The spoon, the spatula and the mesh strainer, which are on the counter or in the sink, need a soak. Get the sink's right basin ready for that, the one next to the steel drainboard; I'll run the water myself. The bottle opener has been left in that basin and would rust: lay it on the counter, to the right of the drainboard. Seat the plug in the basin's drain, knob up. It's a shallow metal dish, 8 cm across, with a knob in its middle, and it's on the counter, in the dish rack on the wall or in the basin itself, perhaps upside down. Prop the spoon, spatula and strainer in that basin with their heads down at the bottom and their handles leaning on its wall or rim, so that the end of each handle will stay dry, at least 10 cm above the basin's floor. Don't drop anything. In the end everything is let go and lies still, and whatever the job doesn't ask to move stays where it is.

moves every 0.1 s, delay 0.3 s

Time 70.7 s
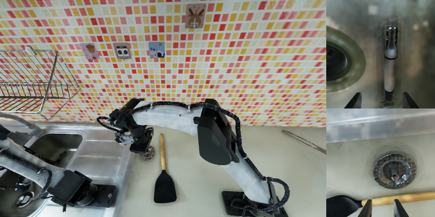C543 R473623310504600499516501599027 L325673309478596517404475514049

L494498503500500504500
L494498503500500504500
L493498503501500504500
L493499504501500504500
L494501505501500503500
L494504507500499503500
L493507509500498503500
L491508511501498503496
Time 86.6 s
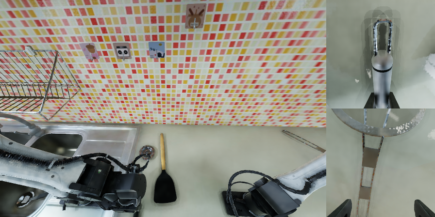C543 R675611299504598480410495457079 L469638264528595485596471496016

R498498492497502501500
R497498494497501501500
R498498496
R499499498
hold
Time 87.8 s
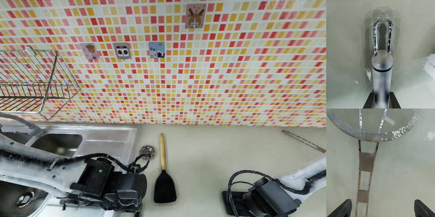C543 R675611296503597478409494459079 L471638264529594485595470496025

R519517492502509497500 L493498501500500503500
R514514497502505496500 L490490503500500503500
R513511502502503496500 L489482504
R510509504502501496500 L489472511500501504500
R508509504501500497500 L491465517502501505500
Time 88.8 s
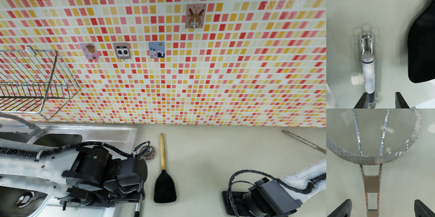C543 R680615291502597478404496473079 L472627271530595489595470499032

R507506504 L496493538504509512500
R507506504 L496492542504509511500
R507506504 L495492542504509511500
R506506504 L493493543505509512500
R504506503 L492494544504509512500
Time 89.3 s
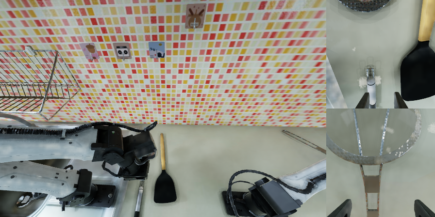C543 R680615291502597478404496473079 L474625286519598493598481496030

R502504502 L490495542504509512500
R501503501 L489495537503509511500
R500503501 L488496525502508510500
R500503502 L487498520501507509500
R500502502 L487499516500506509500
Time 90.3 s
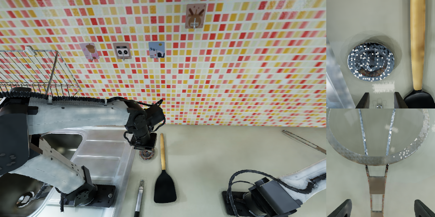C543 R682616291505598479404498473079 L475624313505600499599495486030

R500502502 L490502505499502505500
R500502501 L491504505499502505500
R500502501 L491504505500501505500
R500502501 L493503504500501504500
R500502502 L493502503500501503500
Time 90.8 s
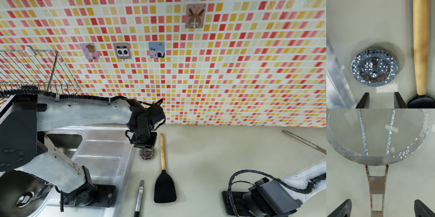C543 R682616291505598479404499473079 L474625315503600499599497484030

R500502502 L494501503500501503500
L494501503500501503500
L493501503500501503500
L493501503500501503500
L493501503500501503500
L493501502500501503500
L493501502500501503500
L494501502500501503500
L494501501500501503500
L495501501500501503500
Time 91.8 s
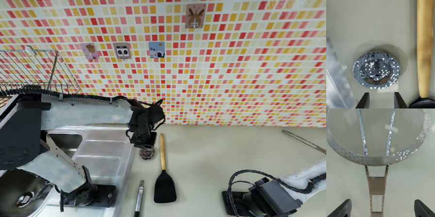C543 R682617291504598478404498473079 L474626315502600499599498484030

L495501501500501503500
L495501501500501503500
L495501501
L495501501
L495500500
L496500500
L496500500
L496500500
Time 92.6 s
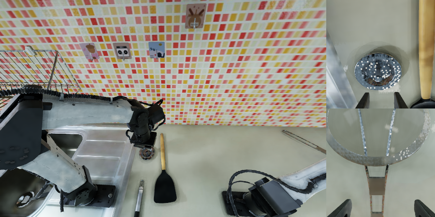C543 R682617292504598478404498473079 L473626316501600500599499483030

L496500500
L496500500
L496500500
L496500499
L497499499
L498499498
L498499498
R501501499 L498501498
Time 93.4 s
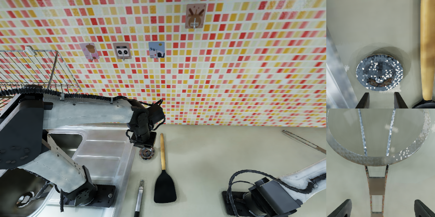C543 R682617292504598478404498473079 L473626316500600500598500483030

R501502499 L498502498
R503506498501501500500 L498506498
R504510497 L498509498498500501500
R505515496 L498513498
R505518494 L498517498
R504518493 L499517498
R502518493501501502500 L501516499
R501516494 L502513500
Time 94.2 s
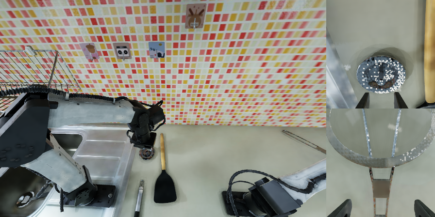C543 R684619292505598479404499473079 L472628316499600499598501483030

R500515495 L502512500
R499512497 L501511499
R498510498 L501510499
R497507498 L501509499
R497506498 L501507499
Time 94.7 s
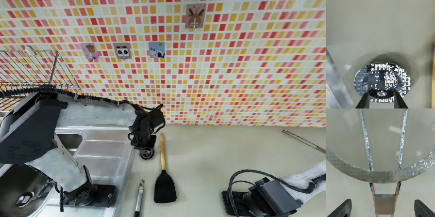C543 R685624290505598479403499475079 L472633316498600499598501482030

R497504498501499502460 L500506498
R497504498501499502460 L499505498
R496504498501499502460 L499505497
R496504498501499502460 L499504498
R496504498501499502469 L500504498
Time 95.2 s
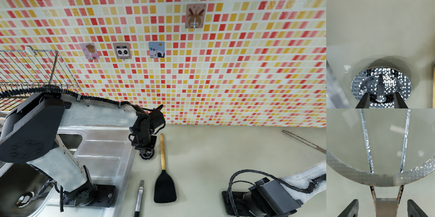C543 R686625290505598479403500475050 L472634316499600499598501482030

R496504498501499502475 L499504498
R496504498501499502475 L500504498
R496504498501499502475 L500504498
R496504498 L499504498
R496504498 L500504498
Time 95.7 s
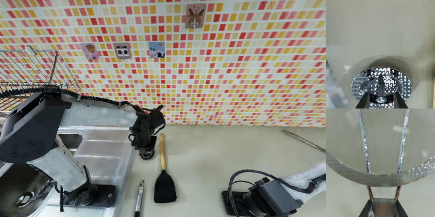C543 R686625290505598479403500474026 L472634316499600499598501482030

R496504498 L500504498499499499469
R496504498 L500504497499499500469
R496504498 L500504497499499500488
R496504498 L500504497499500499488
R496504498 L500504497499500499488
R496504498 L500504497
R496504498 L500504497
R496504498 L500504497
R496504498 L500504497
R494498498 L499504497
R492493498 L499504497
R489483498 L499498497
R485473498 L499491497
R484471498 L499484497
R483469498 L500478498
R486468499 L500474498
R488467500 L501471498
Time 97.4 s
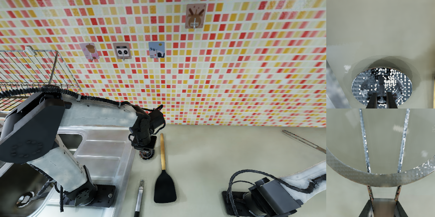C543 R685625290505598479403499474026 L472634316499600499598501482012

R490466501 L502471499
R491466501502500497490 L501473499
R492466501502500497490 L501474499
R493467501502500497490 L501474499
R493469501502500497490 L501473499
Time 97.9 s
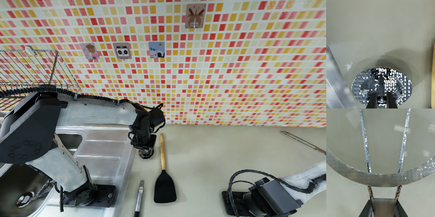C543 R683625289501597478404495474026 L472631316497600498598502482012

R493469501502500497490 L502472499
R494469501502500497490 L502475499
R494469501502500497490 L502478499
R494469501502500497490 L501481498
R494469501502500497490 L502482499
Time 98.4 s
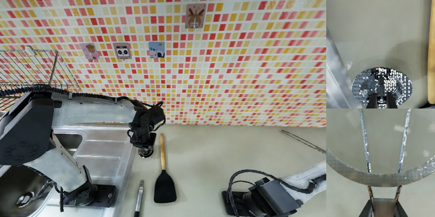C543 R683624289501597478404495474026 L472628316497600498598502482012

R494469501502500497490 L502482499
R495471502502500497490 L502482499
R497479502502500497490 L502482499
R498490501 L502482499
L502482499
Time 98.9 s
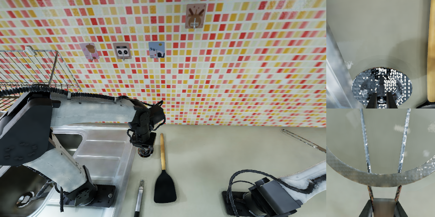C543 R682620289502598478404496474026 L472628316497600497598503482012

R499503501 L502484499
R499503502 L502490499
R499502501 L500497498
R499503501
R499503501
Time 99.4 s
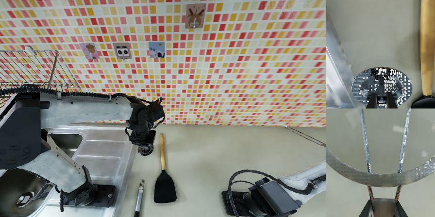C543 R681616289504598479403499474026 L472623316499600499598501482012

R499503502
R499503501
R499503501
R500503501
R499503501
R499503501
R499503501
R499503502
R499503502
R499503501
R500503500
R494499502501499501490 L494498501
R489496503502497501490 L489497501500499500490
R476489505503494502490 L475493501501498499490
R466483506505491502490 L464490500502498498490
R469484508505490502490 L462493497
R468485512506488501490 L459496493501500501490
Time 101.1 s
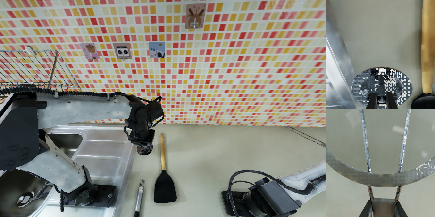C543 R680615289504598480403498474026 L471622317500600499599500484012

R466488514506487502490 L457499491501501501490
R460491514506486503490 L452499490501501501490
R471493513506489501490 L462499492
R470493513506489501490 L464500491502502501490
R468494514507488501490 L462503488502502501490
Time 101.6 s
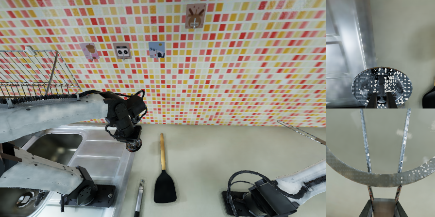C543 R666606290504599486407499464026 L457617318504600504599497489012

R461494515507487502490 L455502486503500501490
R470495514507489501490 L464502488
R470496515507489500490 L467503486502501502490
R466498515507488501490 L465505483503501502490
R459499518508487502490 L459505480504500502490
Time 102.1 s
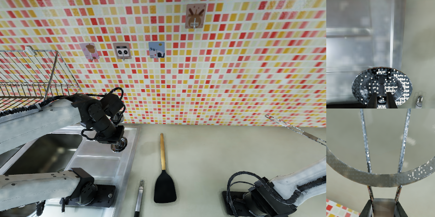C543 R652600294506600494412502453026 L441613316506599511600495494012

R469498516508489501490 L467504484503500502490
R469498516509489501490 L471506482503501502490
R466500517509489501490 L471508480503501503490
R459501520509487501490 L466508476505498503490
R468500518508490501490 L474507481504500503490
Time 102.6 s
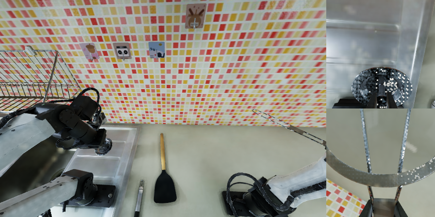C543 R639595298508600503418508444026 L427610311504598520600496501012

R469500518509490501490 L475510482502501503490
R467502518510490502490 L474512483501502503490
R460502520511488502490 L468513483502499504490
R470501519510491501490 L478511488502504503490
R470500519512492501490 L478513493500508502490
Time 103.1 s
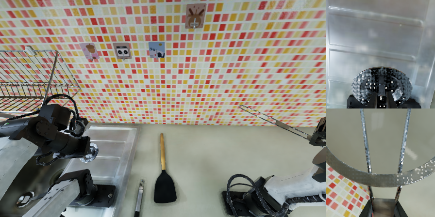C543 R625591302509599513426515435026 L413610303497596528599500512012

R468502520512492502490 L474515498499509501490
R462501522514490502490 L464519498497506501490
R474500520512493502490 L472516503499508501490
R476499520512493502490 L468515508500510503490
R476500521513492502490 L463515510500510503490
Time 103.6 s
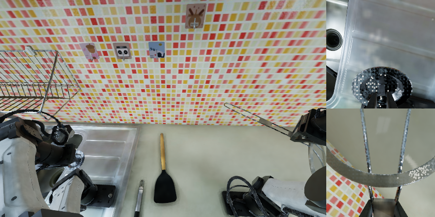C543 R610589306506596526436523427026 L401612296492596525598503522012

R469500523515490502490 L454518509499507503490
R478498521514493501490 L460514509500506504490
R480496522515493501490 L456511510501506506490
R480496524515492501490 L451509510501506508490
R474495525517490502490 L445512508499505506490
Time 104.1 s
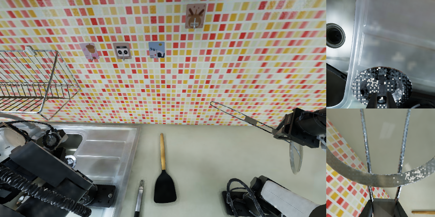C543 R596588308501593537444531423026 L390618294498598519598499518012

R481494524515492502490 L454511507500505507490
R481493523516492502490 L454513506499506507490
R480493524516491502490 L453515504498506507490
R475492524518489502490 L447521503497505506490
R482491523516492502490 L457518501498504506490
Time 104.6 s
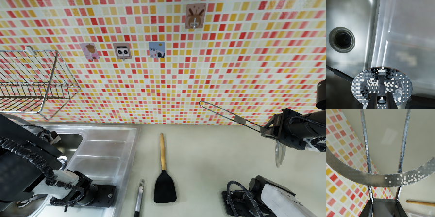C543 R585586309496588548452540422026 L377623296499598517599498514012

R482489523517492503490 L459521501497505506490
R481488523518492503490 L459525501497506506490
R475487523519489504490 L455532502496506504490
R482488523516491503490 L464526500496505505490
R482485522517491504490 L465527501496505505490
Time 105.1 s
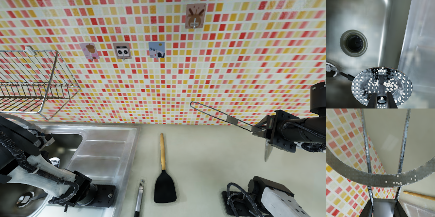C543 R576584310489580558460550423026 L364629297500599515600499510012

R481484522518491504490 L467531502496505505490
R475482521520488504490 L464540503495506503490
R480483521518490504490 L472534502496505503490
R480481521518491504490 L473534503495505504490
R479480520519490505490 L474536505495506504490
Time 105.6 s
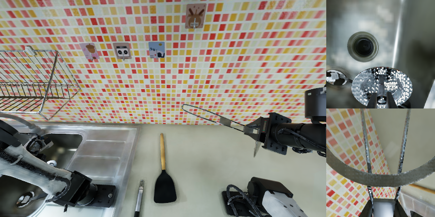C543 R568583309479572566467558426026 L353639298501599512600498504012

R474477518521488505490 L472544506494506503490
R482478519518492504490 L479536504495505503490
R478475518521490506490 L483537505496506503490
R475472517523489507490 L483539507496506503490
R477474516522490506490 L485536506496505503490
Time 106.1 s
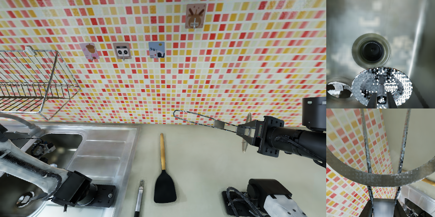C543 R559580308467563570474566429026 L345652299503600507600497500012

R474469515524488507490 L490533504496505503490
R472466515526488508490 L494527501497504503490
R468463511528485510490 L494523501497503503490
R466459509530484511490 L496521500498502502490
R467455509531486513490 L497516500498502502490
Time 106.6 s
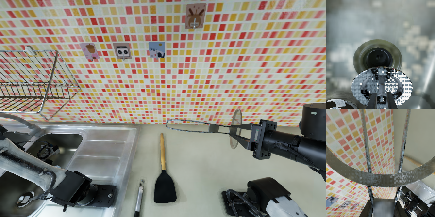C543 R551578306452550572481574435026 L341662301503600504600497496012

R466453507532485514490 L498513500498502502490
R465450506532485515490 L499512499498502501490
R467448506533487517490 L500512499498502501490
R465446505534487517490 L500512499497502501490
R464444503535488518490 L500512499497502501490
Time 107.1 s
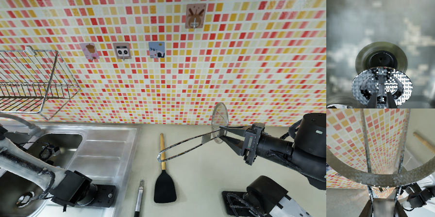C543 R539574303431531566488585448026 L340665301502600504600499496012

R465442503537490519490 L501512499497502501490
R466442504537491520490 L501512499498502501490
R476449506531496517490 L501512499498502500490
R480451505530498518490 L501512498498502500490
R483450502530498518490 L501512498498502500490
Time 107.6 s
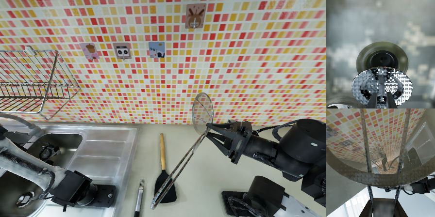C543 R525567301416507554486593467025 L339665301501600504600499496012

R483454501528498518490 L502512498498502500490
R488458501524499516490 L502512498498502500490
R492458498523500516490 L502512498498502500490
R495459497523500516490 L502512498498502500490
R495463496522500515490 L502512498498502500490
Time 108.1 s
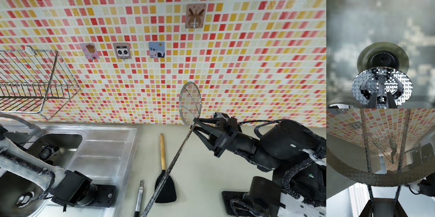C543 R516563303413490548480597484025 L339665301501600504600499496012

R495468497520500514490 L502511498
R496469495519500514490 L502507499
R498469495518500514490 L502504499
R499469494517500514490 L502502500
R502470494515501513490 L503502499
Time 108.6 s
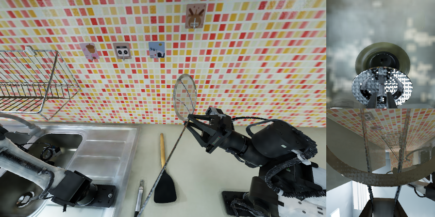C543 R511559303413479544475597496025 L339667301501600503600499494012

R504473494514501512490 L503502499
R506475495512501511490 L503502499
R506478496511502510490 L504502499
R505481496510502509490 L503502499
R505482497509502508490 L503502499
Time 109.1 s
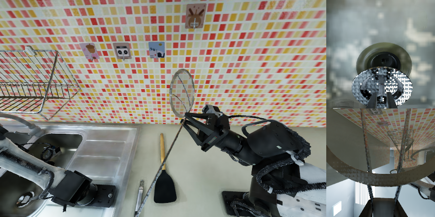C543 R509556303413472541470596502025 L339667301500600503600500494012

R505483497509501508490 L503502499
R505483497508501508490 L503502499
R505483497508501508490 L504502499
R504483496508501508490 L503502499
R505483497508501508490 L503502499
R505483497508501508490 L504502499
R505483497508501508490 L504502499
R504484497508501508490 L504502499
R504484497508501508490 L504502499
R505483497508501508490 L504502499
R506481496508501508490 L504502499
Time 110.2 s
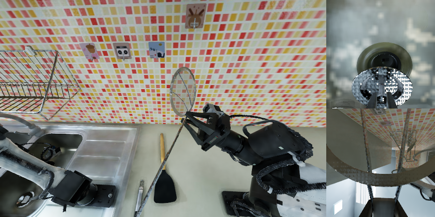C543 R510555302414470541469595504025 L339667301500600503600500494012

R506481496509501508490 L504502499
R506481496508501508490 L504502499
R505482496508501508490 L502501499
R505481496508501508490 L501501499
R505482496508501508490
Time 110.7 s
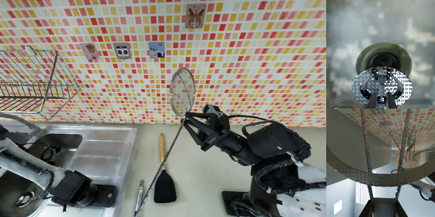C543 R509556303414471541470595504025 L339668301500600503600500494012

R506481496508501508490
R506481496508501508490
R506481496508501508490
R505482496508501508490 L501502500
R505482496508501508490 L501503499
R506481496508501508490 L501506499
R505482496507501508490 L501508498
R505482496507501508490 L500511498
R505483496507501508490 L500512498
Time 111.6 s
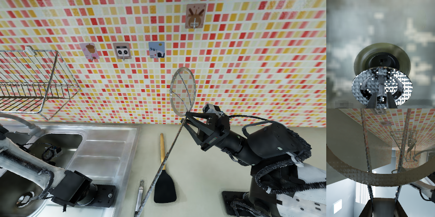C543 R509555302414470541469595505025 L340669301501600502600499493012

R505483496507500508490 L499513499
R505483496506500507490 L499512499
R505482496506500507490 L498511499
R505482496506500507490 L498510499
R504483496506500507490 L497508499
